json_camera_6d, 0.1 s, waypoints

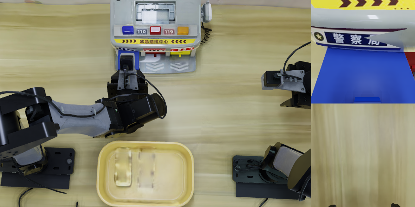R 314 -25 948, -37 21 90, 3 -97 24, 54. L -70 -90 1049, 1 -76 65, 100 1 0, 38. Camera 1053, 0 -24 -97
{"right": {"position": [0.314, -0.025, 0.948], "rotation": [-0.926, -0.123, -0.356, 0.034, -0.969, 0.244], "gripper": 0.054}, "left": {"position": [-0.070, -0.090, 1.049], "rotation": [0.004, -0.655, -0.756, 1.000, 0.008, -0.002], "gripper": 0.038}}

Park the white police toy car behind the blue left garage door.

{"right": {"position": [0.314, -0.025, 0.948], "rotation": [-0.927, -0.121, -0.355, 0.033, -0.969, 0.243], "gripper": 0.054}, "left": {"position": [-0.065, -0.109, 1.066], "rotation": [0.019, -0.642, -0.767, 1.000, 0.027, 0.002], "gripper": 0.000}}
